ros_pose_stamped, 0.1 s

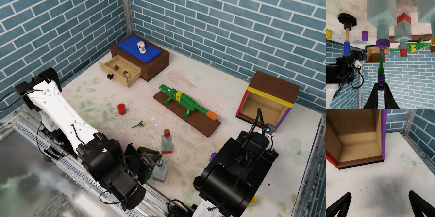R 381 -352 82, 88 -13 -45, -15 -99 -1, 94. L 84 -102 191, 83 -24 -51, 27 96 0, 10. Camera -164 -296 817, 51 35 -78, 57 -82 0
right_pose: {position: {x: 0.3806, y: -0.3521, z: 0.0819}, orientation: {x: 0.850, y: -0.066, z: 0.521, w: 0.037}}
right_gripper: {position: 0.0936}
left_pose: {position: {x: 0.0837, y: -0.1023, z: 0.1913}, orientation: {x: 0.119, y: 0.860, z: -0.070, w: 0.491}}
left_gripper: {position: 0.0103}

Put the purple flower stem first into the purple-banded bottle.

right_pose: {position: {x: 0.3807, y: -0.3521, z: 0.0821}, orientation: {x: 0.850, y: -0.067, z: 0.521, w: 0.037}}
left_pose: {position: {x: 0.0837, y: -0.1023, z: 0.1918}, orientation: {x: 0.118, y: 0.860, z: -0.070, w: 0.491}}
left_gripper: {position: 0.0049}
